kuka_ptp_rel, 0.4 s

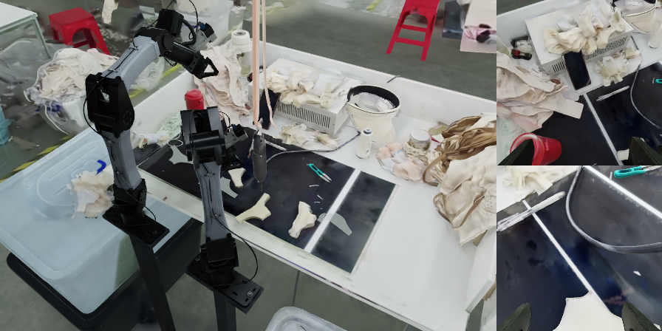R joints 48 119 78 -35 49 78, 373 56 63, 67 -39 -63, -55 -83 -8, 76. L joints 15 93 101 -51 26 25, 437 210 330, 75 -26 -61, -36 -93 -5, 81. Camera -423 -553 944, 60 43 -68, 58 -82 0

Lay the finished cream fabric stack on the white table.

R: PTP_REL {A1 -0.76, A2 0.59, A3 -0.64, A4 2.12, A5 -0.23, A6 -0.83}
R: GRIP(75.0)
L: PTP_REL {A1 -0.01, A2 -0.01, A3 -0.01, A4 -0.03, A5 0.10, A6 0.08}
L: GRIP(79.6)
